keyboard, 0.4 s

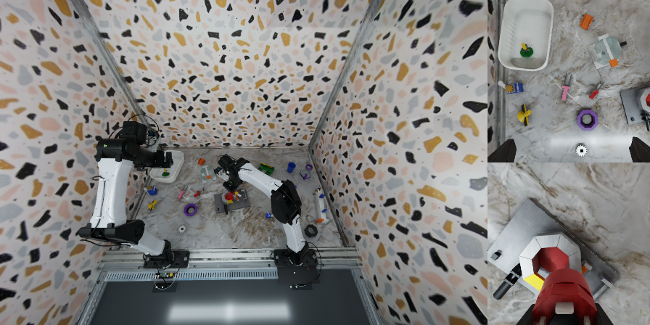R -59 770 458, -17 97 16, 61 -3 80, 46. L -360 543 446, 0 87 49, 100 -1 1, 94. Camera 898, 1 77 64, 100 -1 0

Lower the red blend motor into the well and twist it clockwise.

R> a8 f15 s2 q3 x45
